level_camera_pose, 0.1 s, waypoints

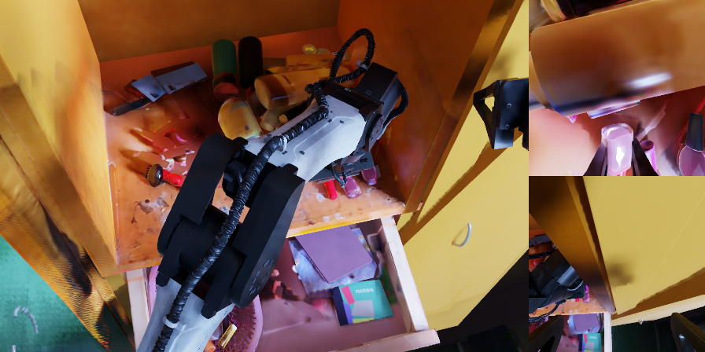R 280 402 390, -17 56 81, 98 3 19, 94. L 102 684 500, -6 91 41, 97 -4 23, 20. Camera 705, 0 82 57, 100 0 0
R570601347483556581598503519094 L526671375494591541597496523020

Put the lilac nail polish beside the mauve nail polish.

L527673376496591541597494523017
